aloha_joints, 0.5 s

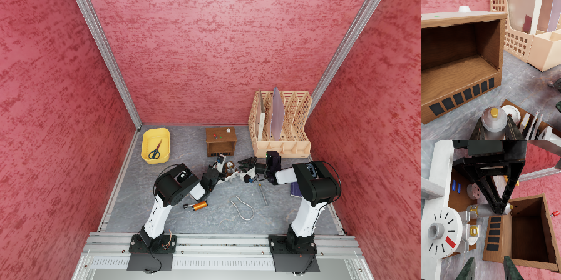R joints 10 109 40 37 -50 -101, 376 -109 72, 40 85 -34, 37 19 91, 30. L joints -45 122 44 65 -17 -4, 386 -14 68, 87 -45 -22, -46 -89 0, 23. Camera -119 63 891, 63 -1 -77, 0 -100 1
[-0.787, 2.127, 0.769, 1.133, -0.305, -0.071, 0.25, 0.175, 1.909, 0.699, 0.649, -0.881, -1.765, 0.33]

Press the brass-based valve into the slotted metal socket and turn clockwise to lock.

[-0.649, 2.126, 0.738, 1.127, 0.248, 0.064, 0.14, 0.175, 1.909, 0.699, 0.649, -0.881, -1.765, 0.32]
